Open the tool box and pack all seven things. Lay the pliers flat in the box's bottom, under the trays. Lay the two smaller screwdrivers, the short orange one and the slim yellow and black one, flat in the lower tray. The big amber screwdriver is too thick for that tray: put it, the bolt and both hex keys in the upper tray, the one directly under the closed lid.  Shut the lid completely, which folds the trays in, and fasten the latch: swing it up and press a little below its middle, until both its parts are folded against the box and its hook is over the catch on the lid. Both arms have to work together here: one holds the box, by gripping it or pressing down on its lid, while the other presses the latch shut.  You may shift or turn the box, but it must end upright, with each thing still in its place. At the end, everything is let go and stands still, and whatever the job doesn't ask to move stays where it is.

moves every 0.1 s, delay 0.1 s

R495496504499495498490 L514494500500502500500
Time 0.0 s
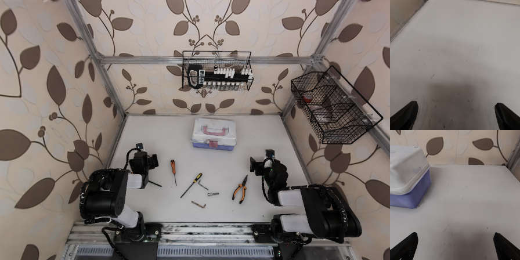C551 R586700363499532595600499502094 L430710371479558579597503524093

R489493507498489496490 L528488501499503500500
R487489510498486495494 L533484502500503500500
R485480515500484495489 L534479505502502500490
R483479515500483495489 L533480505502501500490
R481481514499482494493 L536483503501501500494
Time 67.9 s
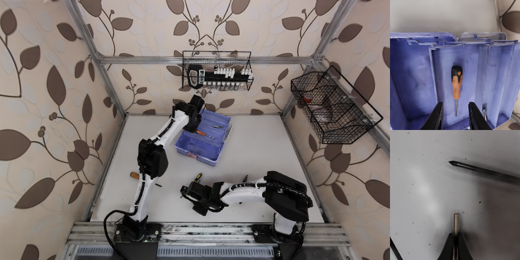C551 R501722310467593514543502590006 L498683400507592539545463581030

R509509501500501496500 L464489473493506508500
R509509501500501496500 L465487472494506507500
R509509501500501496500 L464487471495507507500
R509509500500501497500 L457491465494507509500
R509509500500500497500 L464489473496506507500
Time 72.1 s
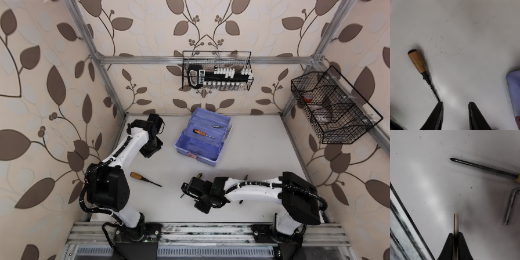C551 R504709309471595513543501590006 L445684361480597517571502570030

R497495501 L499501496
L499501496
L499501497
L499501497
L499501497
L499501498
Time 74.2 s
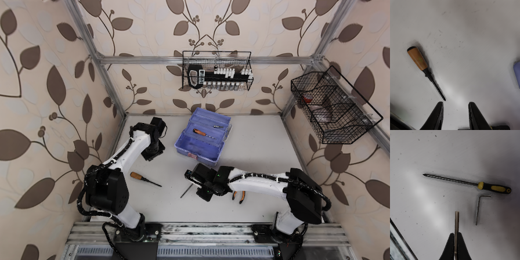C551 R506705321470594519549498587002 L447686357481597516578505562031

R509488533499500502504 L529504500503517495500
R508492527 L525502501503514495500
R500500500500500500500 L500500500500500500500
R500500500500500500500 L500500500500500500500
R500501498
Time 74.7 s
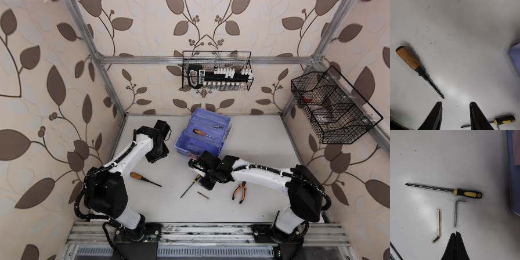C551 R509700331469592522552498585000 L452687355484597519585504552033

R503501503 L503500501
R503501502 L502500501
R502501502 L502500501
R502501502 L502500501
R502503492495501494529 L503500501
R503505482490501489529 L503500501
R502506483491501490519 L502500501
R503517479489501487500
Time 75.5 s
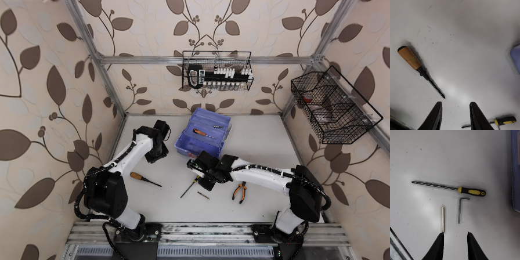C551 R508698329471594519552498585028 L452687355483597518585505552033

R508524477488501485500 L502500501
R507523480488501486500
R506522485491501490500
R506521490494501493500
R504522492495501495500
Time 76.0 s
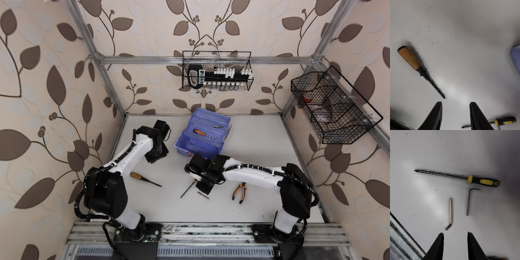C551 R509701324482598512552500585029 L452687355483597518585505552033

R503524493496500496500
R503527493496500496500
R503529493496500496500
R503527493496500496500
R503524493496500496500
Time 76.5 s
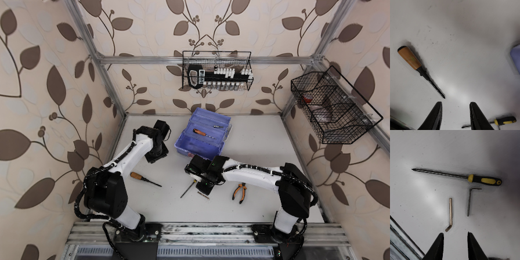C551 R509703324482598511553500585029 L452687355484597518585505552033

R503521493496500496500
R503520493496500496500
R504520493496499496500
R504520493496499496500
R504520493496499496500
R504520492496499496500
R504520493496499496500
R503517493496500496500
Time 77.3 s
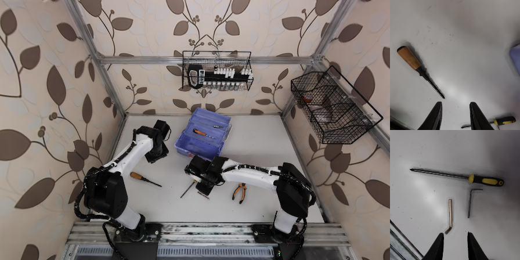C551 R509705324483598511553500585029 L452687356484597519585504552033

R502512494497500498500
R501511494497499498500
R501511495497499498500
R502511494497499498500
R502511494497500498500
R502511495497500498500
R502511494497499498500
R502511494497499498500
R502511494497499498500
R502511494497500498500
R502511494497500498500
R502510495497500498500
R501509495
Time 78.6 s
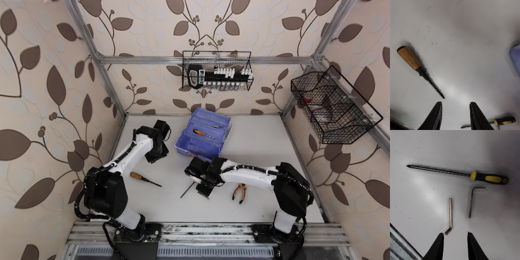C551 R510706323484598510553500585029 L452687356484597519585504552033

R501508496
R501508496
R501508496
R501508496
R501507496
R501507496
R501507496
R501507496
R501508496
R501507496
R501505497
R501503498
R501502498
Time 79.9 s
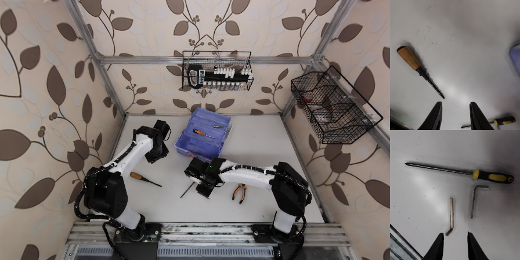C551 R510708323485599508553501585029 L452687356484597519585504552033

R501502498
R501503498
R501503498
R501502498
R500502498
R500517494
R500531491
R501538491
R499535496
R495523502
R493516504502500503500
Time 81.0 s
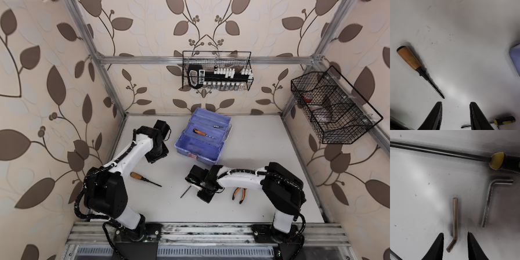C551 R512719319488599506553501585029 L452687356484597519585504552033

R494513503502500503500
R497514501
R499512500500500501495
R499510500500500500495
R499510500500500500490
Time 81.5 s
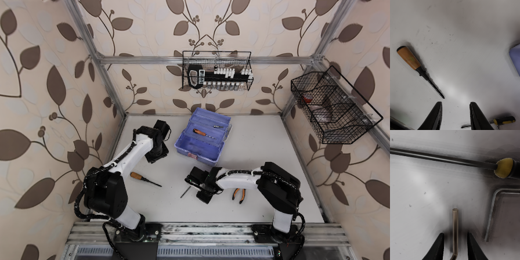C551 R510722320485599508553501585026 L452687356484597519585504552033

R500510499500500499490
R502510499499500499490
R504508498499500498491
R504508497499500498493
R505508497499500498495
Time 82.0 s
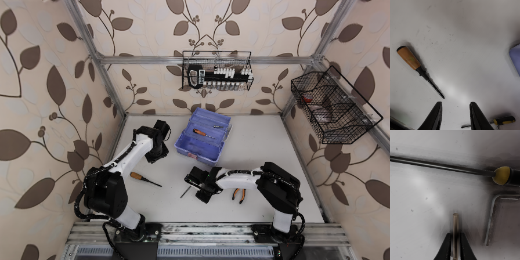C551 R509722321483598509553501585009 L452687356484597519585504552033

R505508497499500497495
R506508497499500497495
R506497497499500497500
R506486497499500497500
R506476497499500497500
R505465498499500498505
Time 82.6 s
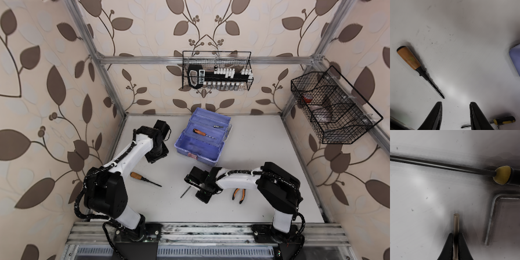C551 R510722320485598508553501585005 L452687356484597519585504552033

R501455500
R498449502
R499460501
R501474500
R504486499
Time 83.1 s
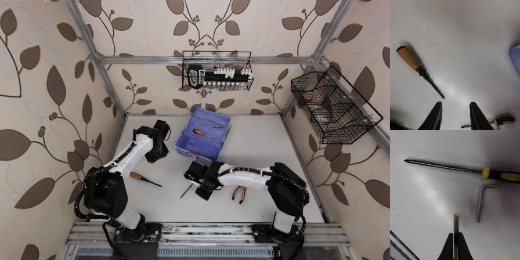C551 R509711320485599508553501585006 L452687356484597519585504552033

R502488499
R500488501
R499487501
R498487502
R498487502
R498487502
R498487502
R498487502
R498487502
R498487502
R501482516504499501500
R505477530506499500500
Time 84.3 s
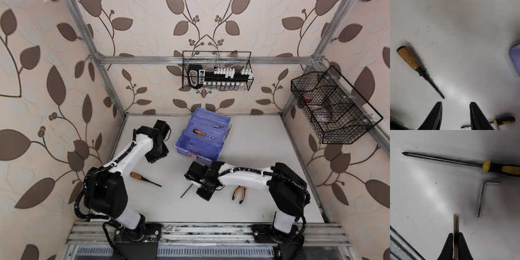C551 R511710320488599506553501585006 L452687356484597519585504552033

R508475542508498499500
R510482535507499498500
R513486534507498496500
R514488535506497494500
R515486542507496494500
